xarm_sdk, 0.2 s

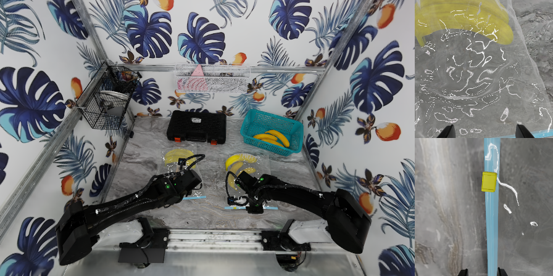R 134 -165 47, -1 -1 -100, 100 -1 -1, 24. L 216 154 137, 64 1 -77, -4 -100 -5, 50. Camera -122 48 878, 63 -1 -78, 1 -100 2
right.set_servo_cartesian([133.7, -164.6, 46.8, -179.7, 0.4, 89.7])
right.set_gripper_position(217)
left.set_servo_cartesian([216.3, 154.0, 136.9, -176.6, -39.5, -4.4])
left.set_gripper_position(462)

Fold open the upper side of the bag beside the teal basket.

right.set_servo_cartesian([133.2, -164.4, 47.0, -179.6, 0.6, 89.7])
right.set_gripper_position(203)
left.set_servo_cartesian([219.9, 148.5, 148.5, -179.4, -41.3, -2.6])
left.set_gripper_position(468)
